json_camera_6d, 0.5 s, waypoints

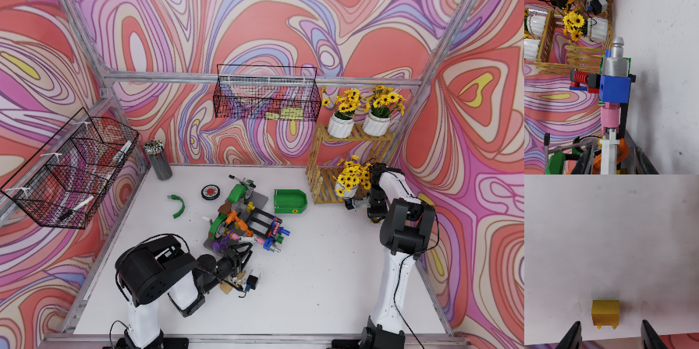R 462 171 948, 23 71 67, 19 -71 68, 45. L -46 257 790, 71 -36 60, -4 83 55, 31. Camera 818, 2 -70 -72
{"right": {"position": [0.462, 0.171, 0.948], "rotation": [-0.953, 0.031, 0.300, 0.192, -0.707, 0.681], "gripper": 0.045}, "left": {"position": [-0.046, 0.257, 0.790], "rotation": [0.701, 0.416, -0.579, -0.039, 0.834, 0.551], "gripper": 0.031}}

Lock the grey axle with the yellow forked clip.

{"right": {"position": [0.466, 0.186, 0.956], "rotation": [-0.955, 0.024, 0.295, 0.192, -0.706, 0.681], "gripper": 0.046}, "left": {"position": [-0.046, 0.254, 0.788], "rotation": [0.700, 0.417, -0.580, -0.029, 0.828, 0.560], "gripper": 0.031}}
